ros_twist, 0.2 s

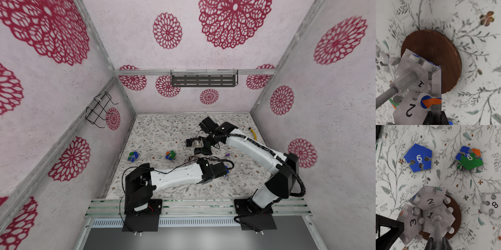R 239 12 197, -8 54 -84, 99 14 0, 10. L 170 0 108, 44 8 -90, -88 -17 -44, 8. Camera -56 59 799, 64 0 -77, 0 -100 0

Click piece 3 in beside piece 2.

right_twist: {linear: {x: 0.000, y: 0.000, z: 0.000}, angular: {x: 0.00, y: 0.00, z: 0.00}}
right_gripper: {position: 0.000}
left_twist: {linear: {x: 0.018, y: 0.007, z: 0.016}, angular: {x: 0.03, y: -0.07, z: 0.02}}
left_gripper: {position: 0.000}
